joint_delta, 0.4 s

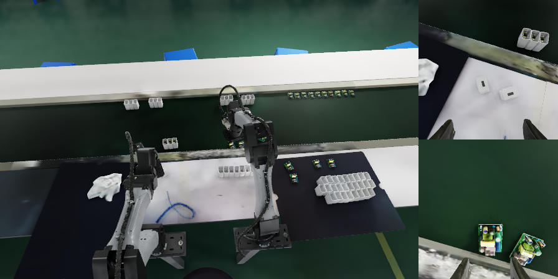R joints 6 135 100 -47 -2 -15, 474 -147 35, 14 4 -99, 36 -93 1, 40. L joints -2 55 34 -30 -14 -16, 269 232 178, 62 22 -75, 33 -94 -1, 66. Camera -157 8 984, 56 -3 -83, -7 -100 -1

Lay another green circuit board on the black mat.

R498539525497501503500 L500500500500500500501
